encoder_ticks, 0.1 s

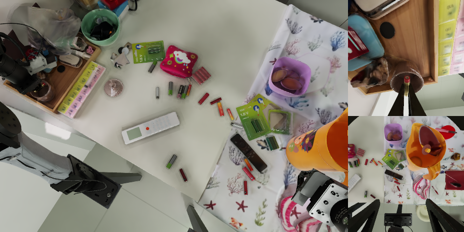R joints -13 77 98 -84 -7 -12, 277 -275 303, 45 1 -89, 1 -100 -1, 92. L joints 60 110 81 -62 1 75, 178 532 65, 1 -1 -100, -26 -97 1, 9. Camera 155 -8 758, 22 13 -97, 49 -87 0
1896,2929,3160,1094,1971,1909,92,2727,3295,2971,1341,2057,2898,9

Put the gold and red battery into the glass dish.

1896,2929,3160,1094,1971,1909,92,2727,3312,2945,1376,2057,2898,0
